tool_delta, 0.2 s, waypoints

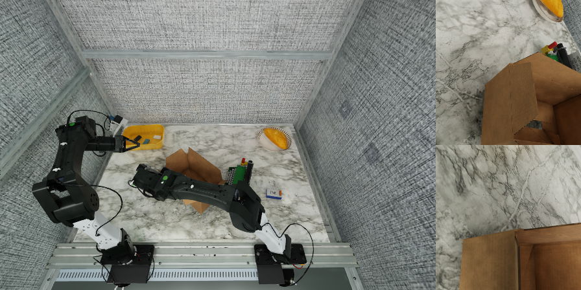R -216 693 393, -17 68 71, 52 -55 65, 3. L -340 600 489, 78 51 38, 63 -60 -49, 0. Camera 873, 0 78 63, 100 0 0

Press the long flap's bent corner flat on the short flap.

R512508491500505505497 L500500500500500500500
